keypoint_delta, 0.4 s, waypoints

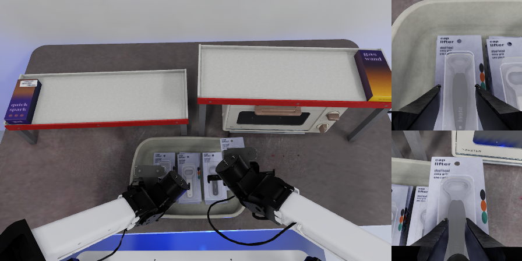R 117 732 289, -3 75 66, 100 -2 6, 18. L -102 801 280, -2 75 67, 100 1 2, 36. Camera 873, 0 88 48, 100 0 0

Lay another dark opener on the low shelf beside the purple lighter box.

R502484502518500501482500499 L504520504511500500489500500
